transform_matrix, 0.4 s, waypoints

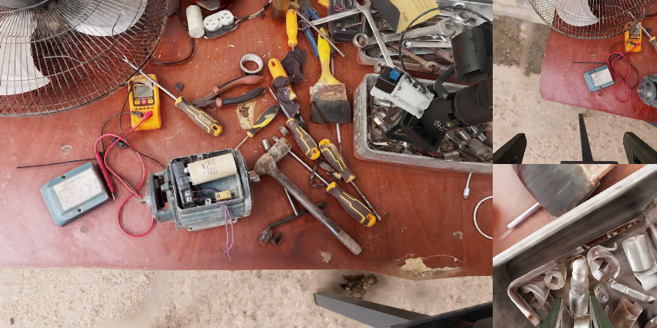R 371 -307 41, 21 18 -96, 70 -71 2, 25. L 272 358 306, 44 1 -90, 1 -100 0, 92. Camera 191 70 573, 28 -15 -95, -18 -98 10
right matrix: 0.681 0.703 0.205 0.371 0.681 -0.711 0.176 -0.307 0.270 0.020 -0.963 0.041; gripper: 0.025
left matrix: 0.896 0.007 0.445 0.272 0.005 -1.000 0.006 0.358 0.445 -0.003 -0.896 0.306; gripper: 0.092

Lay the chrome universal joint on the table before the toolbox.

right matrix: 0.698 0.692 0.186 0.372 0.671 -0.722 0.169 -0.309 0.252 0.007 -0.968 0.031; gripper: 0.024
